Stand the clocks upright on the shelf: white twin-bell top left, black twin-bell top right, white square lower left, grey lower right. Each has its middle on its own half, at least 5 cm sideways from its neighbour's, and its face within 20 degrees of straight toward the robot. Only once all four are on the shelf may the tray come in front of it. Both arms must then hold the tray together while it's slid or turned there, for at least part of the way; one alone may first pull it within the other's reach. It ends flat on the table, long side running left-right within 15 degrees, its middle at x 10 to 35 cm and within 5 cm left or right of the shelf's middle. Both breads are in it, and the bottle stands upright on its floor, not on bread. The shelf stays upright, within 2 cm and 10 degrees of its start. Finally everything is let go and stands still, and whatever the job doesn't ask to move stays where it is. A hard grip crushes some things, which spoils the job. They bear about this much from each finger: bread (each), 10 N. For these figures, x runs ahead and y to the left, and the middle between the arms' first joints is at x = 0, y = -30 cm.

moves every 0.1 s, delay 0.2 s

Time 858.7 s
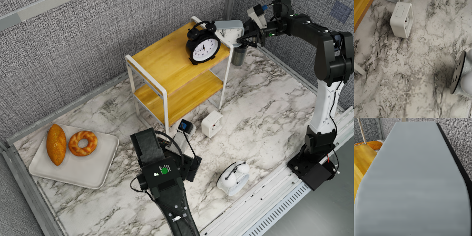C558 R553706471402518491492505600045 L503697346540569561586496449086

R499505494495496502490
R499506494494497502490
R499507495494497501490
R499508496494498501490
R499507497495499500490
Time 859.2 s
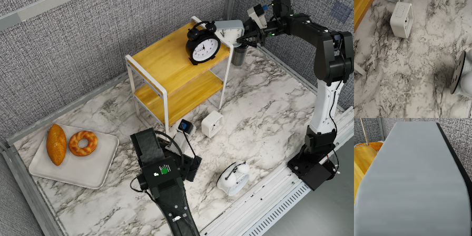C558 R553705471402516490490504599045 L503697346540569561586496449086

R499503498
R500500498
hold
hold
hold
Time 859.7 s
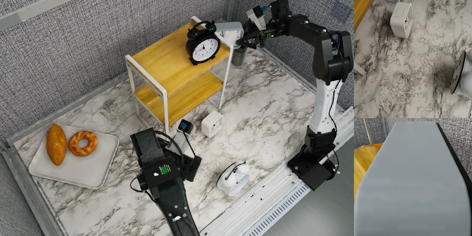C558 R553707470402515488489507599045 L503697346540569561586496449086

R489502489501496500490
R477504479502492500490
R468504472503489501490
R466505469503488501490
R467505469503488501490
R468504471503487501490
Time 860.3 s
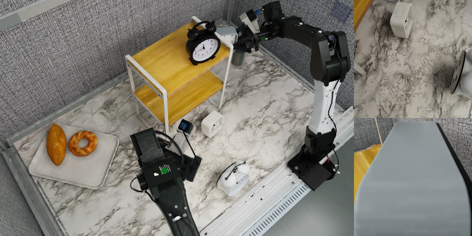C558 R545708463403515479480509598045 L503697346540569561586496449086

R469506470502487501490
R469506471502486501490
R473507474502487501490
R476506477503488502490
R485508484502492502490
